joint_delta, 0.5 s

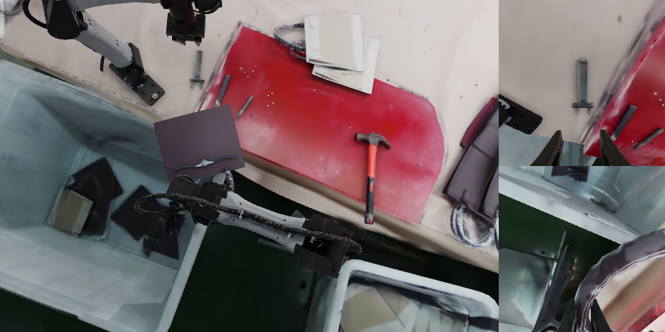R joints 112 96 74 -66 -1 -25, -115 -101 78, -3 3 -100, 68 73 1, 14. L joints -31 76 64 -79 0 -71, 177 279 114, -1 1 -100, 65 -76 -1, 38. Camera -80 -195 990, 12 11 -99, 68 -73 0

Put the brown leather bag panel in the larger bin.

R569611622537509440486 L500500500500500500501
